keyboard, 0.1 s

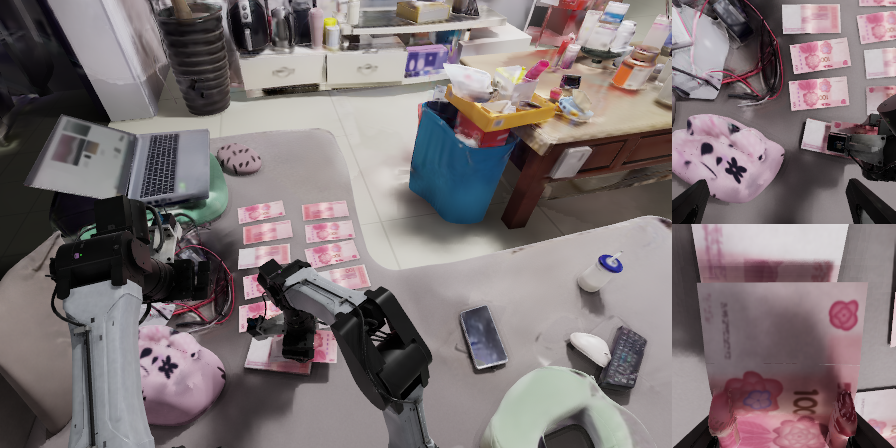R -91 775 368, 2 100 -2, 4 2 100, 76. L -292 532 360, -3 89 45, 100 -1 9, 95. Camera 831, -2 72 70, 100 2 0

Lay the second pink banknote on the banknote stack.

R> a5 f1 s1 x4
